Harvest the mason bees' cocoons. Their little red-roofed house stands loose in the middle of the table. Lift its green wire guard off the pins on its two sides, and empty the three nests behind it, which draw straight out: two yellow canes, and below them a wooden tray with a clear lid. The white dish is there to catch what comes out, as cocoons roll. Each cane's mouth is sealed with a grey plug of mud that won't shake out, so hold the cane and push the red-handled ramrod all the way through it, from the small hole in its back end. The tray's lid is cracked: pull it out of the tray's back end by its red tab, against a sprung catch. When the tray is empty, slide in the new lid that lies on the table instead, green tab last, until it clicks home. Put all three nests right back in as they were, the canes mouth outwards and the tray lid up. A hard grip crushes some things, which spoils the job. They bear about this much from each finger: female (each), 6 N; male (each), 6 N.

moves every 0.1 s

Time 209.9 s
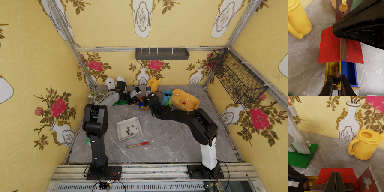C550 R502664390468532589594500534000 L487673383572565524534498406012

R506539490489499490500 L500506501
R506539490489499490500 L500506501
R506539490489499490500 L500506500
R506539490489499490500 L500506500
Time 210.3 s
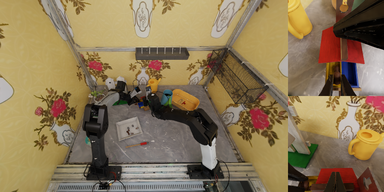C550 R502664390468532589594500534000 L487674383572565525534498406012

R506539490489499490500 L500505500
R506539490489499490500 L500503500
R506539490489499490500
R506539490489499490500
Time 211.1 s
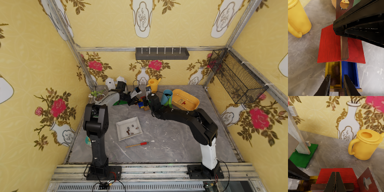C550 R502664390468532589594500534000 L488675383572566524534497406021

R506539490489499490500
R506539490489499490500
R506539490489499490500
R506539490489499490500 L493487499500499501500
R507539490489499490500 L487474497499497501500
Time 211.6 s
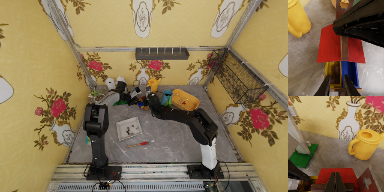C550 R502664390468532589594500534000 L487675383571566523534496406021

R506539490489499490500 L482472492495491502500
R506539490489499490500 L479469488493485503500
R506539490489499490500 L477473483492480504500
R506539490489499490500 L477479477490478505500
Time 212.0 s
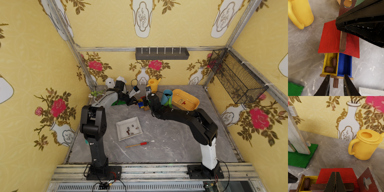C550 R502664390468532589594500534000 L483671379566571526545490411021

R506539490489499490500 L478489474488477505500
R506539490489499490500 L479496475488476506500
R506539490489499490500 L481500473487476506500
R506539490489499490500 L482500473488475507500
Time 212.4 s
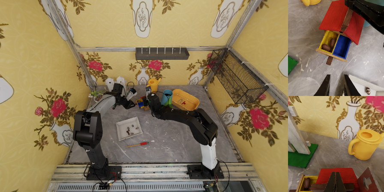C550 R502664390468532589594500534000 L478673372556577528562482424021

R506539490489499490500 L484497472489476507500
R506539490489499490500 L486497470489476508500
R506539490489499490500 L486498469488476508500
R506539490489499490500 L485500468488476508500
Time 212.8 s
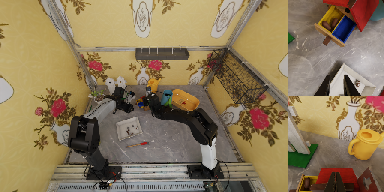C550 R502664390468532589594500534000 L475675363544585529578479441021

R506539490489499490500 L486501467487476509500
R507539490489499490500 L486502465487476509500
R506539490489499490500 L487501465487476509500
R506539490489499490500 L486502463487475509500
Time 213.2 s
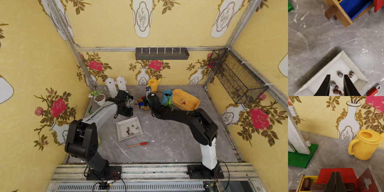C550 R502664390468532589594500534000 L473678353529593523591480464021

R506539490489499490500 L486502463487475510500
R507539490489499490500 L487503462487475510500
R506539490489499490500 L487504462487475510506
R506539490489499490500 L487504461488475510506
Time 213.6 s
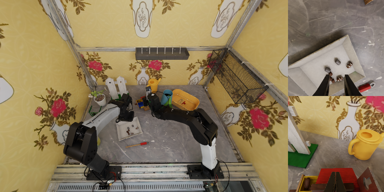C550 R502664390468532589594500534000 L473681343517597515598484487025

R506539490489499490500 L487505462488474510500
R506539490489499490500 L487505463488474510500
R506539490489499490500 L487507466489475509500
R506539490489499490500 L487509471490477508500
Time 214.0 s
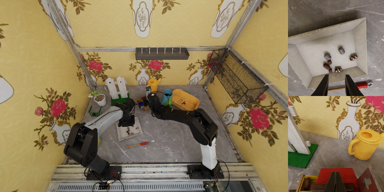C550 R502664390468532589594500534000 L472685334508599506599491510026

R506539490489499490500 L488508475491480508500
R506539490489499490500 L490508483494485506500
R506539490489499490500 L491509488496490506500
R506539490489499490500 L490511490496493505500
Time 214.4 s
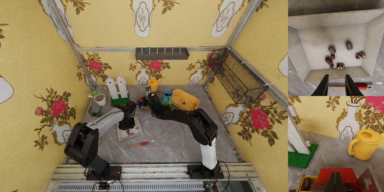C550 R502664390468532589594500534000 L471687330504600501597495524026

R506539490489499490500 L492511493497495505500
R506539490489499490500 L493510495498496504500
R506539490489499490500 L493509496498497504500
R506539490489499490500 L493509496499497504500
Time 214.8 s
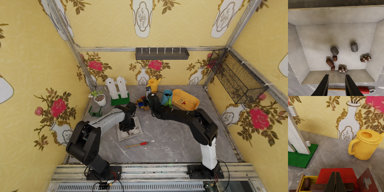C550 R502664390468532589594500534000 L471690329503600499596497527026

R506539490489499490500 L494506497499498504500
R506539490489499490500 L494503496499499503500
R506539490489499490500 L494501497500499503500
R507539490489499490500 L494500497500499503500
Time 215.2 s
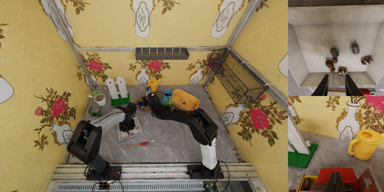C550 R502664390468532589594500534000 L471692329503600499596497528026

R506539490489499490500 L493500496499500503500
R506539490489499490500 L493499496499500503500
R506539490489499490500 L494499496499500503500
R506539490489499490500 L495499496
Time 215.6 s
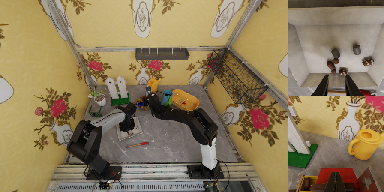C550 R502664390468532589594500534000 L470692329502600499596499528026

R506539490489499490500 L496499496
R506539490489499490500 L497499497
R506539490489499490500 L498499498
R506539490489499490500
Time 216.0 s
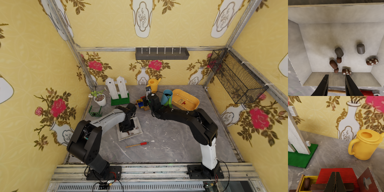C550 R502664390468532589594500534000 L469692328500600498596501528026

R506539490489499490500
R506539490489499490500
R506539490489499490500
R507539490489499490500
R507539490489499490500
R506539490489499490500
R506539490489499490500
R506539490489499490500
R506539490489499490500
R506539490489499490500
R506539490489499490500
R506539490489499490500
R506539490489499490500 L499507500500502500500
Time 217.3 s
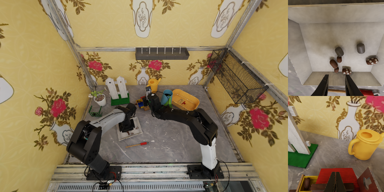C550 R502664390468532589594500534000 L469692328500600498596501528026

R506539490489499490500 L497512500500504500500
R506539490489499490500 L497512500501505500500
R506539490489499490500 L499512503501505499500
R506539490489499490500 L500511505502504499500
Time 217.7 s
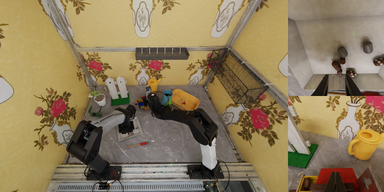C550 R502664390468532589594500534000 L468695326499600497597501524026

R506539490489499490500 L500511506502503499500
R506539490489499490500 L499510505
R507539490489499490500 L500511506
R506539490489499490500 L500512506
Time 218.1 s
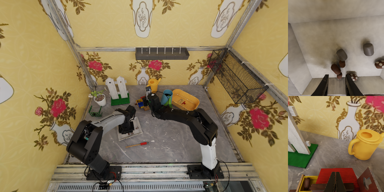C550 R502664390468532589594500534000 L468696326500600499597500522026

R506539490489499490500 L500514505
R506539490489499490500 L499513504
R506539490489499490500 L499512503
R506539490489499490500 L499509503
